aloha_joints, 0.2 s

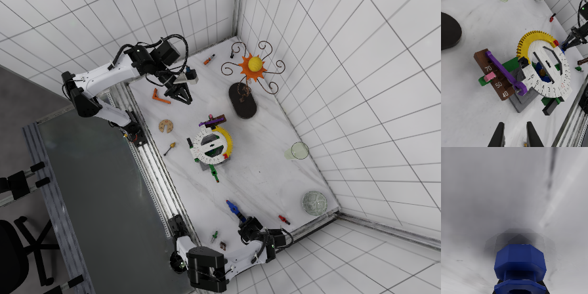R joints -22 113 78 -65 -17 54, 307 -373 27, -8 35 -94, -97 -22 0, 24. L joints 6 84 78 -62 50 25, 323 210 241, 31 -73 -61, -58 -65 48, 21. Camera 297 -149 976, 8 16 -98, 89 -45 0
[0.110, 1.458, 1.354, -1.088, 0.867, 0.434, 0.21, -0.376, 1.979, 1.354, -1.133, -0.298, 0.944, 0.24]

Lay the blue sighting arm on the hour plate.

[0.110, 1.458, 1.354, -1.088, 0.867, 0.434, 0.20, -0.381, 1.999, 1.345, -1.100, -0.301, 0.940, 0.00]
